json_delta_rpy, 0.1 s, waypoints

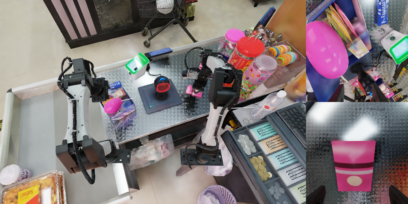R 407 -251 49, 3 6 -100, 93 -36 0, 85. L 255 233 204, 42 -25 -87, 91 11 41, 37. Camera -162 14 845, 50 1 -87, 1 -100 0

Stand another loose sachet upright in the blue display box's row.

{"right": {"position": {"x": -3.2, "y": 1.9, "z": -34.8}, "rotation": {"roll": 0.9, "pitch": 1.1, "yaw": 0.5}, "grip": 0.85}, "left": {"position": {"x": -0.4, "y": -0.3, "z": 0.1}, "rotation": {"roll": 0.3, "pitch": -0.2, "yaw": 0.0}}}
